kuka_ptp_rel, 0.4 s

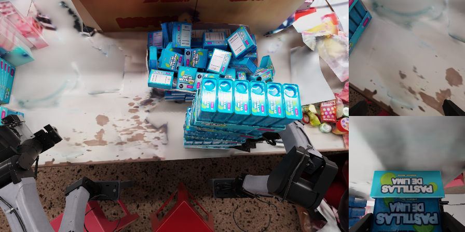R joints -26 91 50 -66 -36 61, 211 -295 63, 4 65 -76, -100 6 0, 81. L joints 32 49 54 -56 1 0, 202 440 206, 53 33 -78, 53 -85 1, 91. Camera 61 -43 844, 31 0 -95, -2 -100 -1

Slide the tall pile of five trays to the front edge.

R: PTP_REL {A1 -2.39, A2 2.26, A3 2.80, A4 -1.78, A5 2.02, A6 -3.28}
R: GRIP(64.2)
L: GRIP(92.0)
